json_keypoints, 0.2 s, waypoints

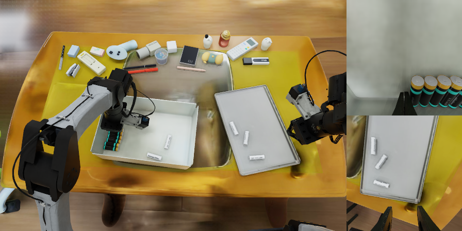R 288 -346 165, 28 10 -95, 33 -94 -1, 36. L 400 203 20, 4 16 -99, -98 17 -1, 3. Camera 36 21 818, 44 -3 -90, -6 -100 0
{"right": {"points": [254.2, -358.1, 279.3, 278.4, -319.4, 164.9, 296.7, -371.9, 164.5]}, "left": {"points": [395.4, 184.4, 138.5, 388.8, 205.3, 20.0, 411.2, 201.3, 20.2]}}

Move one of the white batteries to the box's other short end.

{"right": {"points": [254.2, -357.9, 279.3, 278.4, -319.2, 164.9, 296.8, -371.9, 164.6]}, "left": {"points": [397.8, 186.9, 167.7, 401.4, 202.8, 48.3, 423.1, 199.4, 50.5]}}
